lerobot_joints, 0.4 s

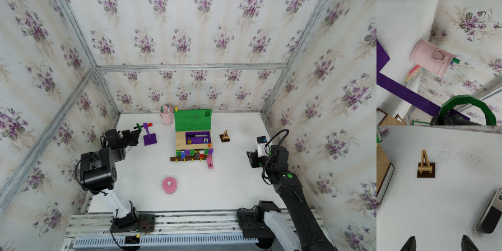R joints -5 46 34 -26 -10 -8, 277 -297 180, 80 11 -59, 13 -99 0, 49. L joints 18 107 49 35 43 -100, 470 335 131, 85 -45 -27, 42 28 86, 8. Camera -118 48 884, 64 -2 -77, -2 -100 0
{"right_j1.pos": -5.0, "right_j2.pos": 45.8, "right_j3.pos": 33.9, "right_j4.pos": -25.9, "right_j5.pos": -9.6, "right_j6.pos": -7.8, "right_grip.pos": 51, "left_j1.pos": 18.2, "left_j2.pos": 106.6, "left_j3.pos": 48.8, "left_j4.pos": 35.1, "left_j5.pos": 43.1, "left_j6.pos": -100.3, "left_grip.pos": 8}

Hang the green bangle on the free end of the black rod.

{"right_j1.pos": -5.0, "right_j2.pos": 45.8, "right_j3.pos": 33.9, "right_j4.pos": -25.9, "right_j5.pos": -9.6, "right_j6.pos": -7.8, "right_grip.pos": 52, "left_j1.pos": 18.3, "left_j2.pos": 107.0, "left_j3.pos": 47.8, "left_j4.pos": 35.3, "left_j5.pos": 42.8, "left_j6.pos": -100.2, "left_grip.pos": 0}
